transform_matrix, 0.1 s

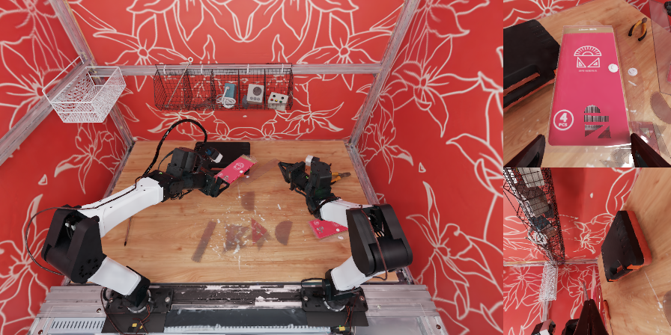R 399 -163 197, 80 58 -13, -9 -10 -99, 1. L 344 69 177, 51 -57 -64, -66 -74 14, 80. Camera -197 -51 848, 67 0 -74, -1 -100 0
right matrix: 0.591 -0.086 0.802 0.399 -0.806 -0.102 0.583 -0.163 0.032 -0.991 -0.130 0.197; gripper: 0.001
left matrix: 0.554 -0.656 0.512 0.344 -0.349 -0.742 -0.572 0.069 0.755 0.138 -0.640 0.177; gripper: 0.080

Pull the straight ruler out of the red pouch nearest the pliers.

right matrix: 0.589 -0.093 0.803 0.400 -0.808 -0.103 0.580 -0.162 0.029 -0.990 -0.136 0.195; gripper: 0.000
left matrix: 0.550 -0.658 0.514 0.344 -0.348 -0.740 -0.575 0.069 0.759 0.137 -0.636 0.179; gripper: 0.039
